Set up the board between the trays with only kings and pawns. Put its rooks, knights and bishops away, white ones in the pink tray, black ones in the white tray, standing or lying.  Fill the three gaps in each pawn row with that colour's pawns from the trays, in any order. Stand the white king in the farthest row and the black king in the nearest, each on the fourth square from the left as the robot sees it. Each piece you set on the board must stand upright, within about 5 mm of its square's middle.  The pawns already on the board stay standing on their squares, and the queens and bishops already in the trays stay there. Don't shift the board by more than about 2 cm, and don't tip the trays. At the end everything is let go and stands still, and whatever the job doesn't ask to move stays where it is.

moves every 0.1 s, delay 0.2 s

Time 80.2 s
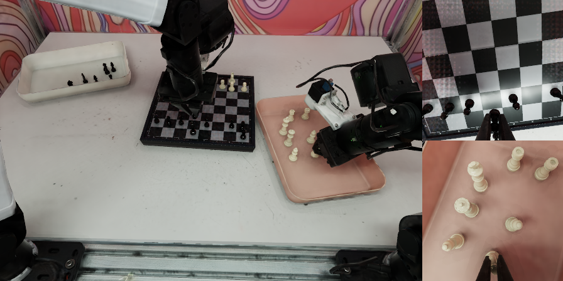C549 R554615345474584547588500547007 L491608363506598520598498479007

R498500501504499502500 L496517501498500504500
R498501499502499502500 L496517500498500505500
R499501499 L496517499497500505500
L496515499498500504500
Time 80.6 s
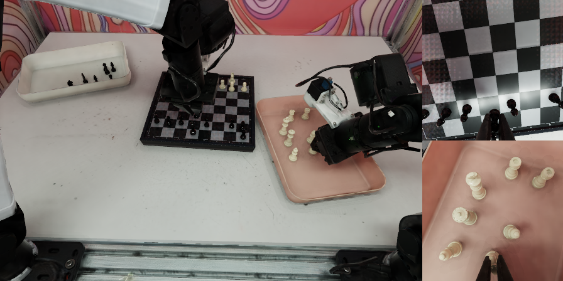C549 R554615346473583549588500548007 L492609364507598521598498479007

L497508499
L498502500
hold
hold
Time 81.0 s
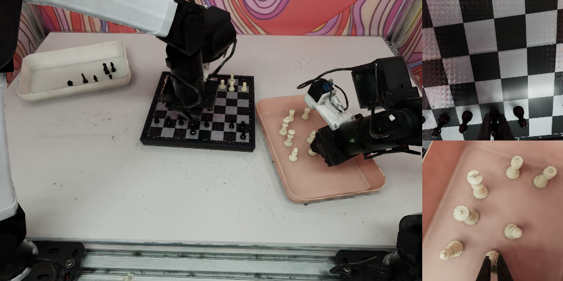C549 R553615346472582550588501548007 L491612364503598519598501479007

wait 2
L499501499
L498503499
L499502499500500500514
L500500500500500500511
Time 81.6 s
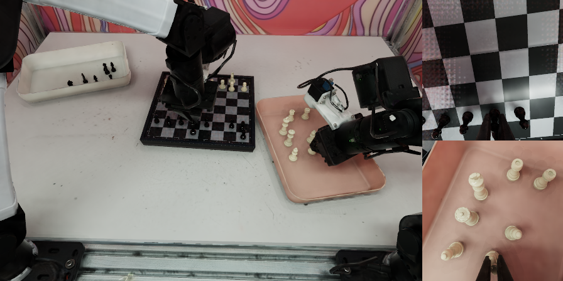C549 R553615346472582550588501548007 L491613363503598519598501479007

L500499500500500500506
hold
hold
hold
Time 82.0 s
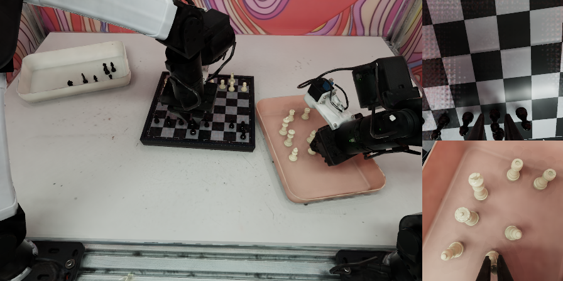C549 R553615346472582550588501548007 L490614363503598519598501479018

L500490500
L500481500
L500463501
L502446502
L509447500502503498500
L513456494502506498500
L526473486502513499500
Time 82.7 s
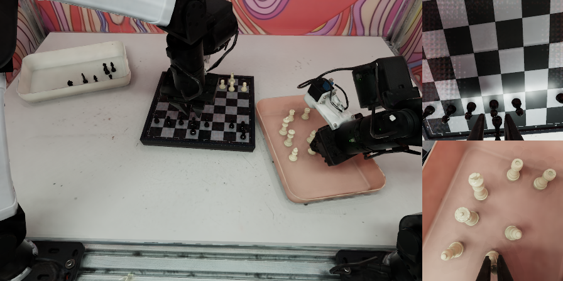C549 R553615346472582550588501548007 L492604365503598519598501479018

L538484481502518500500
L550497481504523499500
L556510483504525498500
L549521488503522499500
